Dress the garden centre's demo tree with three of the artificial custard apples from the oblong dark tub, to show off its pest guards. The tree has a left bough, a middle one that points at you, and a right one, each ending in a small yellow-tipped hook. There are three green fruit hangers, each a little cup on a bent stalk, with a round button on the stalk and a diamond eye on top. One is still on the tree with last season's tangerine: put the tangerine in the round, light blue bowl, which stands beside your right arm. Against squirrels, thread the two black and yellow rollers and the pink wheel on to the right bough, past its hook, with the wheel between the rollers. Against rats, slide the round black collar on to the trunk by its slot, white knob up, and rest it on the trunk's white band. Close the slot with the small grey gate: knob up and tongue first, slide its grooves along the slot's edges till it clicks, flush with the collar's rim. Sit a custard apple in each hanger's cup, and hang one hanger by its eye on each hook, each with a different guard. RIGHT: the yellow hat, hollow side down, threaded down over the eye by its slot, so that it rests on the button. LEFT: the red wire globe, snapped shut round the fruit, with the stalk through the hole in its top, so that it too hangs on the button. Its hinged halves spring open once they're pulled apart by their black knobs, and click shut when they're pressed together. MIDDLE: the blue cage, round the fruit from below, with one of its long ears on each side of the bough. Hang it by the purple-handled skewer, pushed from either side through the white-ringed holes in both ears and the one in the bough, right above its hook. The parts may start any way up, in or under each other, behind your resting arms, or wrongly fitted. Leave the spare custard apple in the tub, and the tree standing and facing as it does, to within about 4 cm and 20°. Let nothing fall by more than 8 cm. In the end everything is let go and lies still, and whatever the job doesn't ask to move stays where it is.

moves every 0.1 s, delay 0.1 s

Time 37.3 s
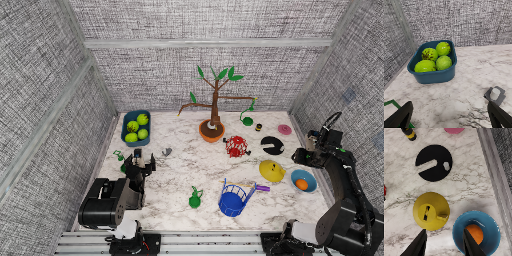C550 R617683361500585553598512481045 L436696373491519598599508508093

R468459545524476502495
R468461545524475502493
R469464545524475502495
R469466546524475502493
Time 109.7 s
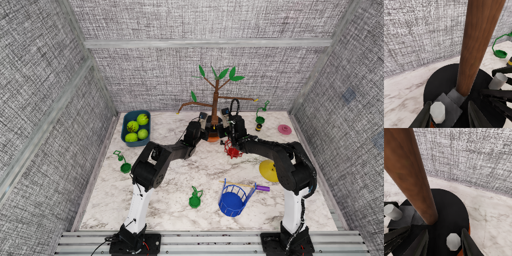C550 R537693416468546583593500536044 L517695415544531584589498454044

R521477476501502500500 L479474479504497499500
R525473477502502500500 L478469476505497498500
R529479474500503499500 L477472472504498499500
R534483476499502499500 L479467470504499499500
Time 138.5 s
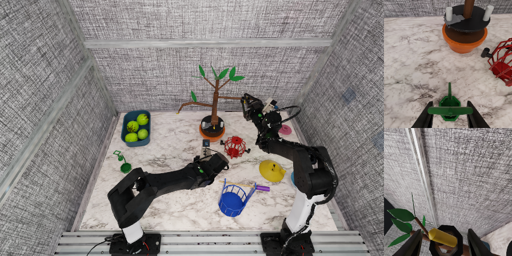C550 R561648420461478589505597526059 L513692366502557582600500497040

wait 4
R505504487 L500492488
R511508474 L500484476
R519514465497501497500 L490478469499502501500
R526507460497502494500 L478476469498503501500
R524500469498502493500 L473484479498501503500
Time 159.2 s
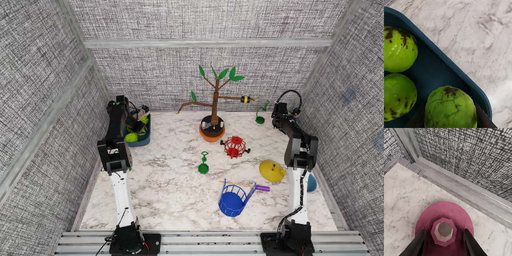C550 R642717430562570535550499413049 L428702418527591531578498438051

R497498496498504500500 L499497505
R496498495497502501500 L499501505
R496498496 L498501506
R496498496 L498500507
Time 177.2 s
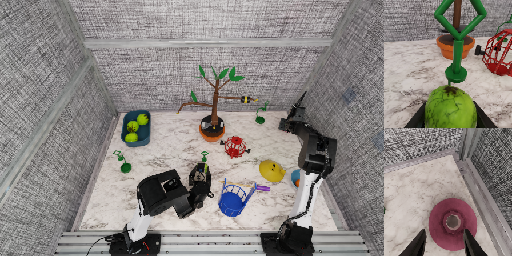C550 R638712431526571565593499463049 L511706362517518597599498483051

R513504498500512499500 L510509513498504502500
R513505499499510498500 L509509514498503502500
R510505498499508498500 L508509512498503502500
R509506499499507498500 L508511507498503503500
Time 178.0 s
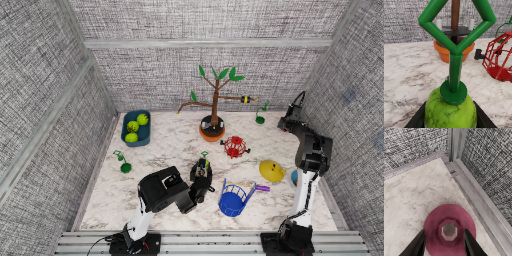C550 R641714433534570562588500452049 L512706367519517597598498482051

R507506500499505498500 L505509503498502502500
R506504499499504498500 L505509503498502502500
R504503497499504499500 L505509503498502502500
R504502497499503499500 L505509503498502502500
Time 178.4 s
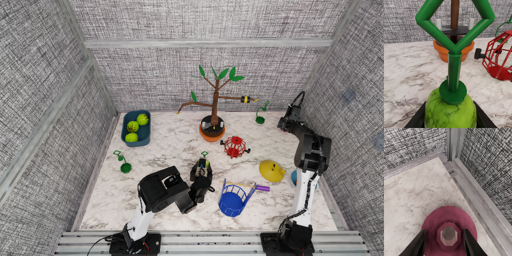C550 R642716434535570562587500451049 L513706367519518597598498481051

R504502497499503498500 L505508503
R504502497499503498500 L505508503
R504502497499503498500 L505508503
R504502497499503498500 L505507503
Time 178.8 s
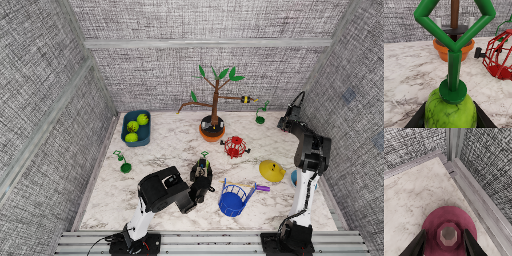C550 R642716434535570561587500450049 L513707367519518597598498481051

R504502497499503498500 L505507503
R504502497499503498500 L505507503
R504502497 L505507503
R503502498 L505507503
R502503498 L504507502
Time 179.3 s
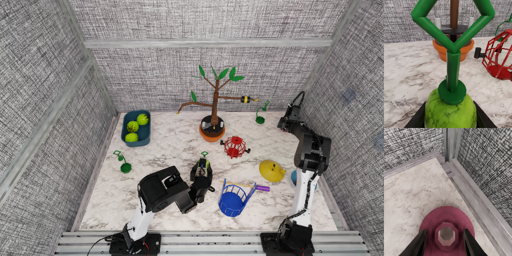C550 R643715434538570560586498449049 L513707367519518596598498481051

R501502499 L503507501
R501502499 L502505500
R500502499 L501503500
R500502499 L501502500
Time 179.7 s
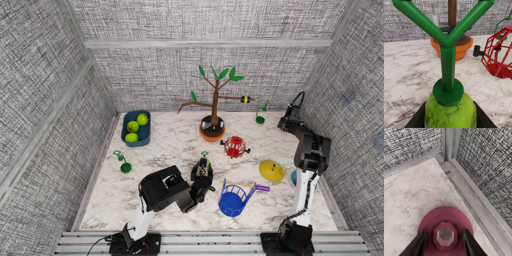C550 R643716434538570560586498448049 L514708367520519596598499480051

L501502500
R500502499 L501502500
R500502499 L501502500
R501502499 L501502500
R500502499 L500502500
R500502499 L500502500
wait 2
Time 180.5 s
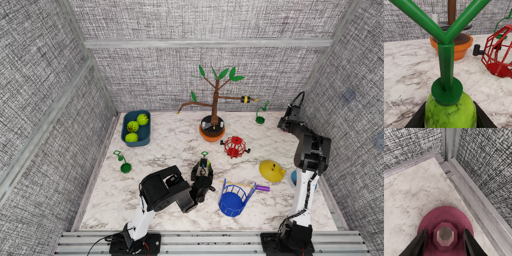C550 R643716434538570560585498448049 L514709367520520596598499480051

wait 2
L500504500
L500507500
R500502499 L500507501
L500505501
R500502499 L501502502502500497500
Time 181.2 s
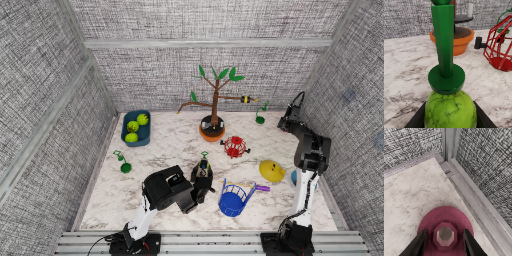C550 R643716434538570560585498448049 L513712367520522596598502480051

R500502499 L501501502503500497500
R500502499 L501499502503500497500
L500498501502500497500
R500502499 L499498500
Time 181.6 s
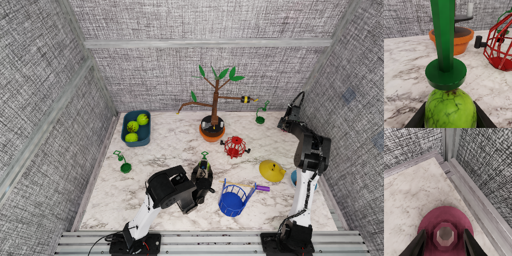C550 R643716434538570560585498448049 L514714367520520596598500479051

hold
hold
hold
hold
hold
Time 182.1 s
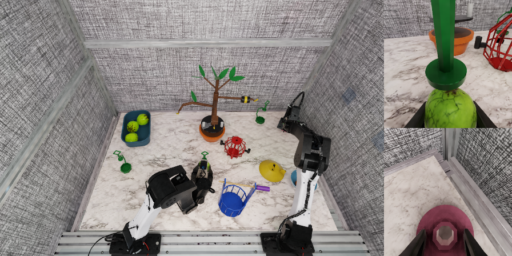C550 R643716433538570560585498448049 L514713367520520596598500479051

hold
hold
hold
L499502499
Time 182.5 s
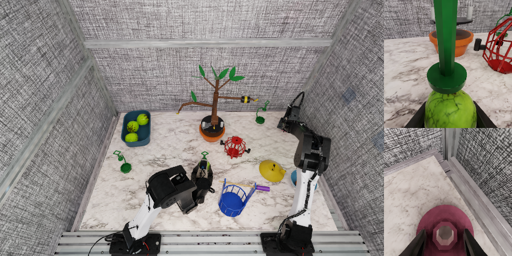C550 R643716433538570560585498448049 L514713368520519596598499479051

L498502500
L499502500
hold
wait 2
R501499500500500500460 L500501499499500501532
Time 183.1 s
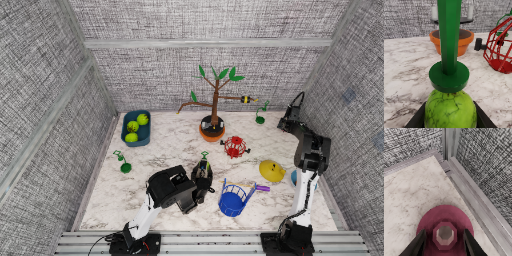C550 R643716433538571560585498448049 L514713368520519596598499480051

R500499501500500500460 L500501499499500501532
R500499501500500500470 L500501499499500501520
R501499500500500500471
R501499500500500500471
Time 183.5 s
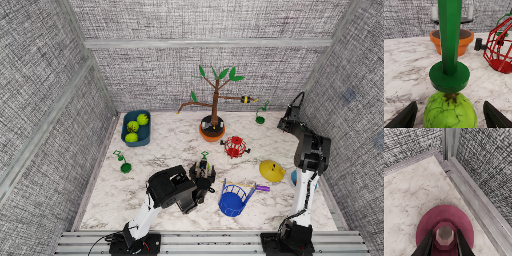C550 R643716433538570560585498448030 L514713368520519596598499480082

R500499501
hold
hold
hold
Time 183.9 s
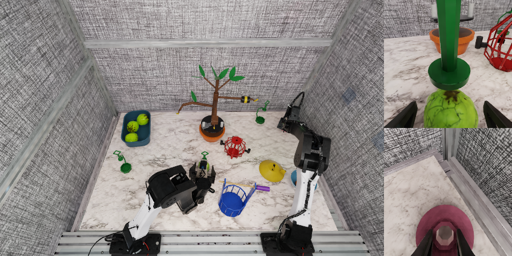C550 R643716433538570560585498448030 L513714368520520596598500480082

L500497500
L500496500
L500496500
L501496500
L501496500
L501495501
L501495501
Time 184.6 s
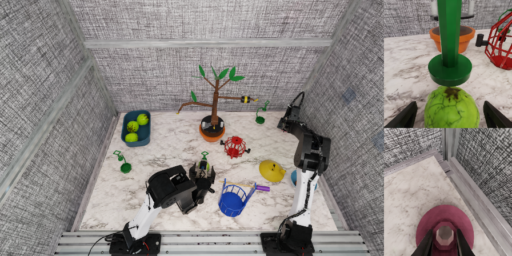C550 R643716434538570560585498448030 L513714367520521596598501480082

L501495500
L501495500
L501495501
L501495501
L501495501
L501495500
L501495500
L501495500
L501495501
L501495501
L501496500
L501497500
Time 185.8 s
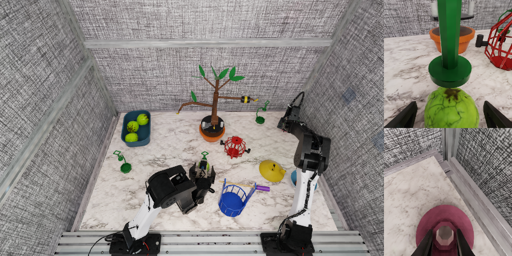C550 R643716434538570560585498448030 L513714367520521596598500480082

L501497500
L501497501
L501497501
R497487497 L498494486
R494474494 L495491472
R490462487500500502490 L492488462
R486451481500500504490 L493485459502498497500
R489451485503500503490 L493489473502497497500
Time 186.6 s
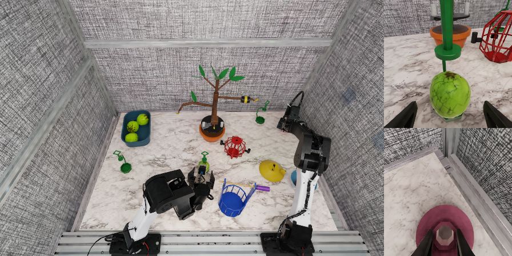C550 R641714431537574557585497448030 L512712357523521595597500477082

R488452479505500506490 L485485484502499498500
R485461471505500510490 L479479491501502499500
R481468462504500514490 L474471491502505499500
R481466462505500516490 L476466497503510498500
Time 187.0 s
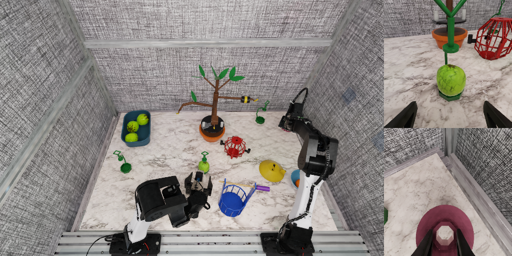C550 R636706422532576556585503448030 L506706351525519595597498475082

R482462464507501517490 L476469501503514500500
R483462465507501517490 L475471503502517502500
R489468473506501513490 L487479501502515503500
R488470473506501514490 L489483499502519504500
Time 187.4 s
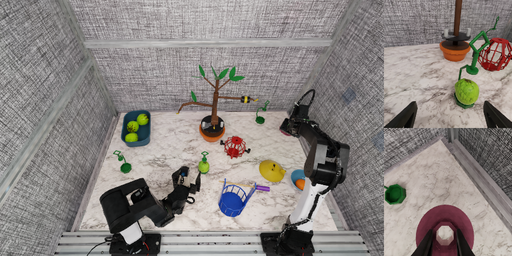C550 R630698412521579558583517447030 L494693353532514594595493468082

R485471470505501516490 L486490499501521507500
R483471466505500518490 L479491499500522507500
R482465466505501520490 L478488498502525505500
R481463468506501521490 L481495496501530506500
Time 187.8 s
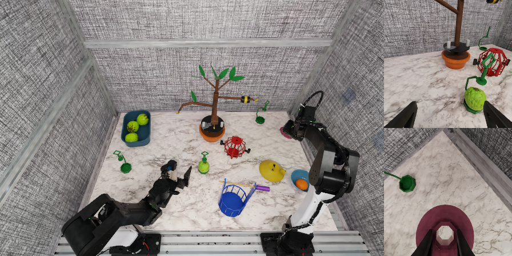C550 R626693403511580559579529446030 L484684356544509589590495456082

R482468473505500519490 L487506493498529508500
R480471473504500521490 L489510490498532507500
R478471474504500523490 L489508488500535505500
R481474477503500520490 L490503491502531503500
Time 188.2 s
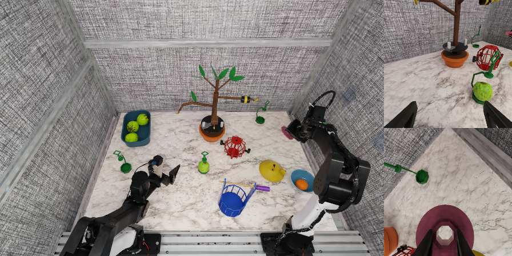C550 R622686397499579561572543446030 L474686357556514582583497444082

R479470479504500522490 L503496490503526501500
R478465482504499524490 L516490489506521501500
R477460486505500527490 L515490491505514501500
R477454491506500528490 L509493497504508501500
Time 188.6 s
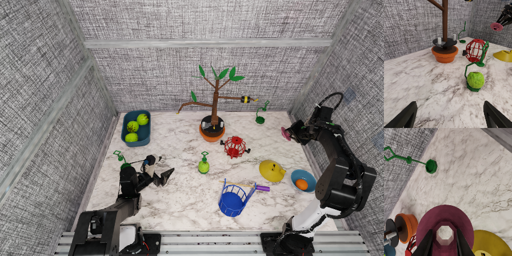C550 R616681392481578560559558444030 L471688355571514569570496429082

R478449498507500528490 L505493500504505501500
R478447502507500529490 L503493502504504502500
R479448509507500530490 L503493502504503502500
R481454514506499530490 L503493503504503502500
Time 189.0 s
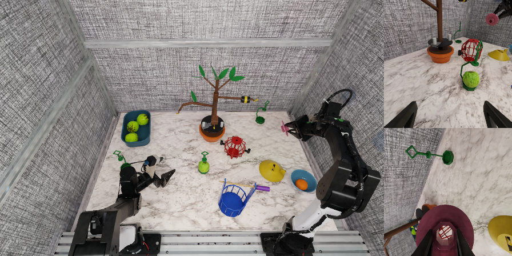C550 R611667393465567565541574446030 L472688354573515567568496427082

R483461522504499531490 L503492503504503501500
R485464526502499531490 L502492504505502501500
R489473518502499524490 L502492504505502501500
R490471519503499522490 L502492504505502501500
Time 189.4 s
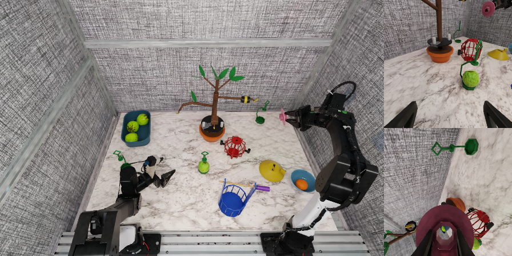C550 R608659402450555567520583447030 L472688354573515567568496427082

R490469523503499522490 L502492504504502501500
R493467527505499520490 L502493504504502501500
R482471526505498517490 L501493503504502501500
R470476520505497515490 L501494503504502501500
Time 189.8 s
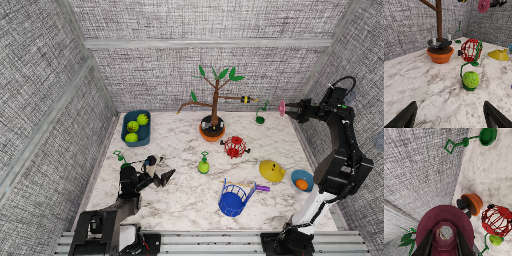C550 R607654409444547568505584446030 L472687354573514567568496427082

R468478516506497511490 L501494502504502501500
R470481512506497508490 L502494502504502501500
R477487507505498505490 L502494502504502501500
R480491503504499503490 L502494502504502501500
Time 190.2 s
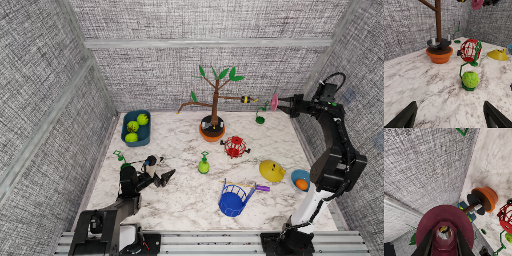C550 R598650414438540568497585447030 L472687354573514567568496426082

R483491501505499501490 L501494503504502501500
R486489500506500500490 L501494503503501501500
R489484499507500499490 L501495503503501501500
R490481498507500499490 L502494503503501501500
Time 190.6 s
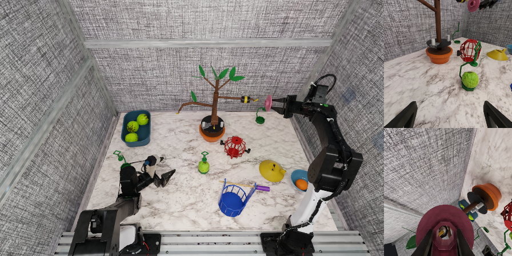C550 R592654415437540566495583444030 L472687354573514566567496426082

R490478497508500499490 L501494503503501501500
R490478496508499499490 L501494503503501501500
R490478496508499499490 L500494503503501501500
R492477496508499498490 L500494503503501501500
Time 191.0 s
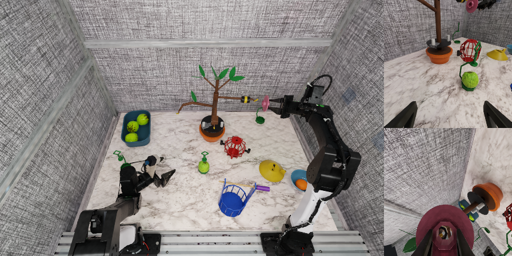C550 R589654416437540566494583444030 L472687354573514566567496426082

R495477495508500498490 L501494503503501501500
R497478494508500498490 L501494503503501501500
R499477494508500499490 L501494503503501501500
R499477494508499499490 L501494503503501501500
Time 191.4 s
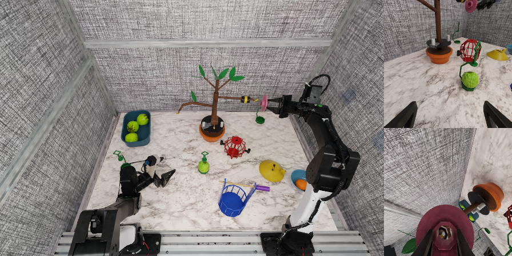C550 R588654416437541566494583444030 L472687354573514566567496426082

R498477494508499499490 L501494503503501501500
R498478494508499499490 L501494503503501501500
R498477494508499499490 L500494503503501501500
R498478494508499498490 L500494503503501501500
R498478494508499498490 L500496502503501501500
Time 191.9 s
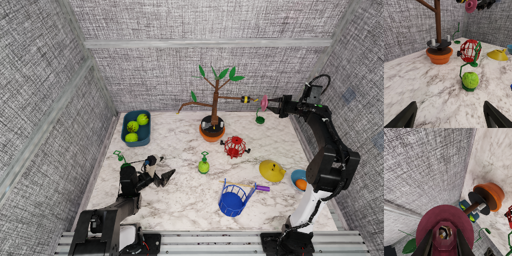C550 R588654416437540567494583444030 L472687355574513566567497426082

R498478494508499498490 L501497501
R498478494508498499490 L501497501
R498478493508498499490 L502497501
R498477493508498499490 L501497501
R498478493508498499490 L501497501
R498478493508498499490 L501497501
R498477493508498499490 L501497501
R498478493508498499490 L501497501
R498478493508498499490 L500497501
R498478493508498499490 L501497501
R498478493508498499490 L501497501
R498478493508498499490 L501497501
R498479494508498499490 L501497501
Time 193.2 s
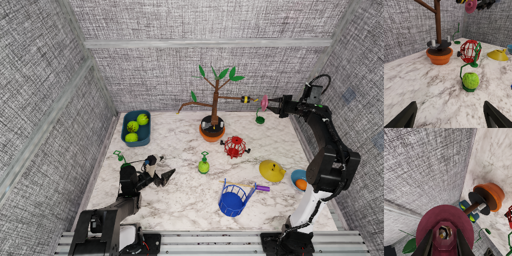C550 R588653416438540567494584445030 L472687355574513566567497426082

R499484496506498499490 L501497501
R500493499503499499490 L501497501
L500497502
R501502501 L500497502
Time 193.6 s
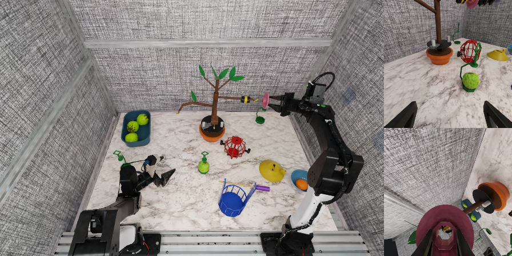C550 R588648415437537569495586450030 L472687355574513566567498426082

R501502501 L501497501
R501502501 L501497501
L501497501
R497502501 L500497501
R494501501 L501498501
R493501501 L501497501
R490502502 L501497501
R490502502 L501498501
R491502502 L501498501
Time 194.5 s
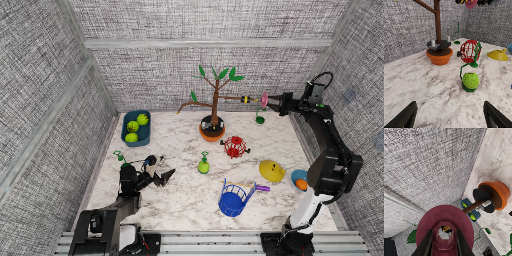C550 R586648415436536568496587450030 L472687355574513566567498426082

R494501502 L501498501
R497500501 L500498502
L500498502
L500498501
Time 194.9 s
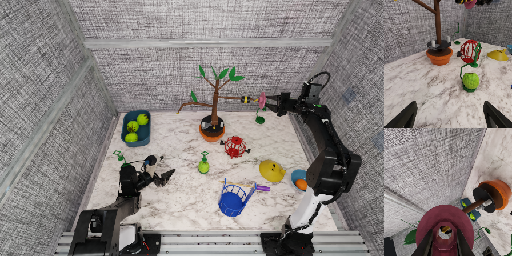C550 R584649415436537568497587450030 L472687355574513566567498426082

L501497501
L501497501
L501497501
L500497501
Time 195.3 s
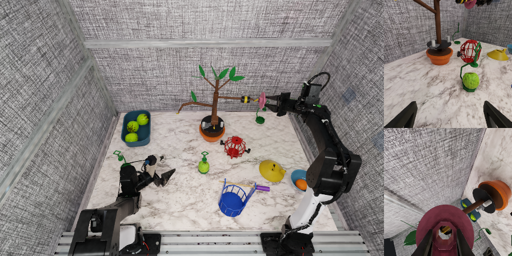C550 R584649415437537568496586450030 L472687355574513566567498426082

L500497501
L500497501
L501497501
L501497501
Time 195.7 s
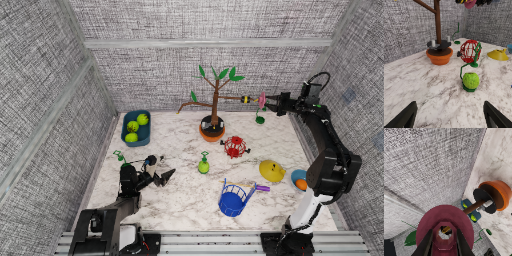C550 R584649415437537569496586450030 L472686355574513566567499426082

L500498501
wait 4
R497501500
R494501501
R492501501
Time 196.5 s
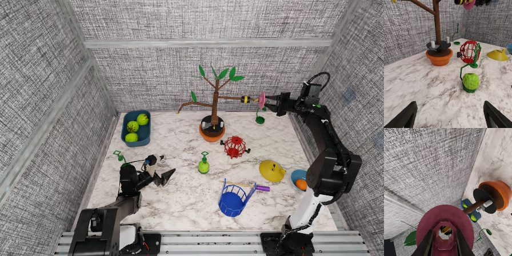C550 R583649415437537568496586449030 L473686355574513566566499425082

R493499501
R494499501
R494498502
R493498502
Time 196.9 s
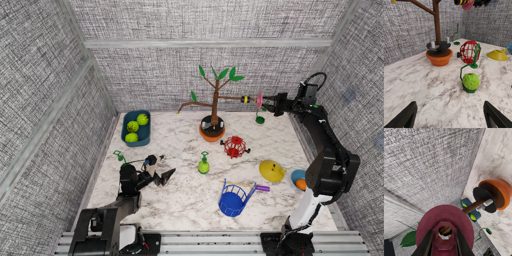C550 R580649415437537568496586449030 L473686355574513566566499425082

R494498502
R495499501
R495499502
R494499502
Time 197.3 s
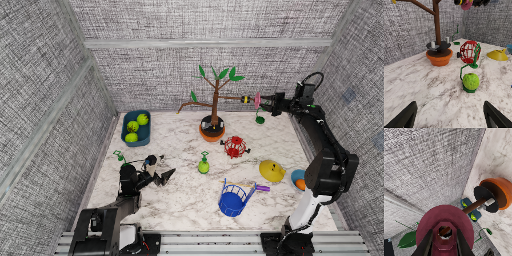C550 R578649416437537568496586449030 L473686355574513566566499425082

R494498502
R494499502
R494499502
R493499502
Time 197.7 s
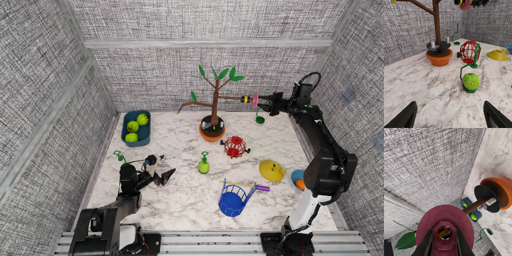C550 R576649416437537568496586449030 L473686355574513566566499425082

R494498501
R494498501
R494498501
R493498502
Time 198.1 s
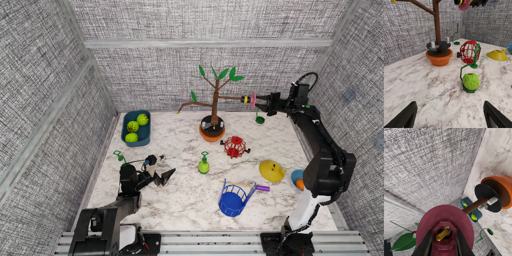C550 R573650416437537568497586449030 L473686355574513566566499425082

R495498502
R495498502
R494499502
R493499502
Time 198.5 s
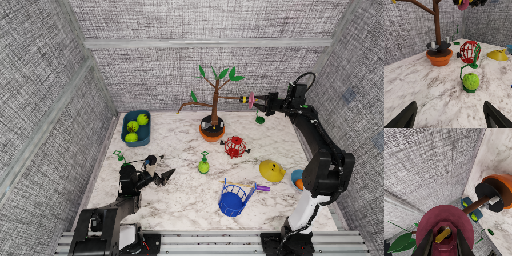C550 R571649417437537568497586449030 L473686355574513566566499425082

R494499502
R494498502
R494499502
R492499503
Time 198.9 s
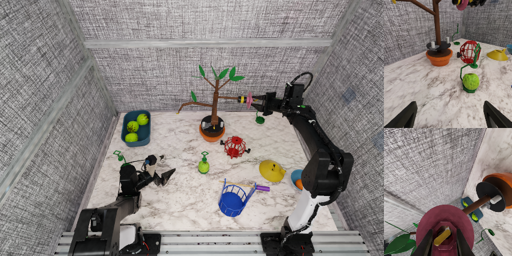C550 R569650417437537568497586449030 L473686355574513566566499425083

R494499502
R494499502
R494499503
R493500503
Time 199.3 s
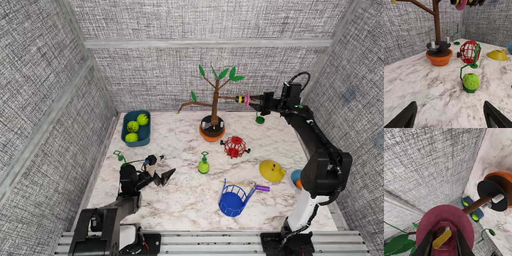C550 R566649417437537568497586449029 L473686355574512566566499425083

R494500503
R497500503
R500500503
R501500503
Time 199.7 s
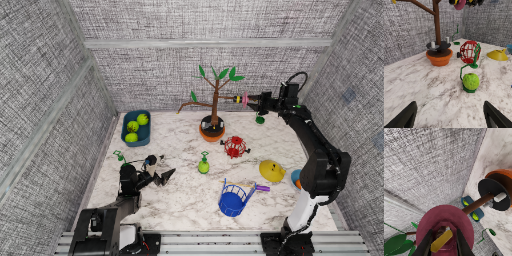C550 R564649417436537568497586449029 L473686355574513566566499425083

R501500502
R501500502
R501500502
R501500502
R501500502
R501500502
R501500502
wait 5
R500500501500500501531
R500501501500500501531
R500501501500500501526
